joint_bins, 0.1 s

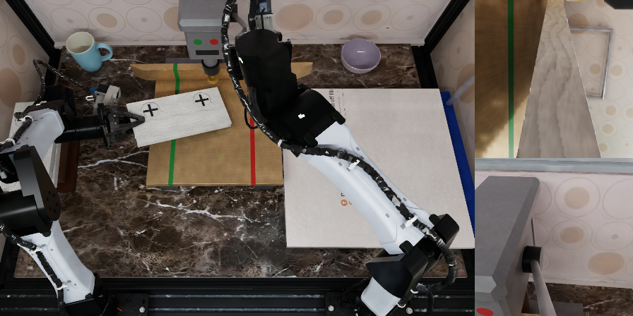R joints 41 104 112 -26 33 10, 460 -38 412, 96 9 -27, 10 -100 0, 32. L joints 13 121 84 -50 78 -4, 419 232 153, 23 -95 -21, 7 -20 98, 18. Camera -6 -15 942, 39 1 -92, 0 -100 -1

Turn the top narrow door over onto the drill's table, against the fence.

128 128 128 128 128 128 0 127 137 144 130 128 120 0
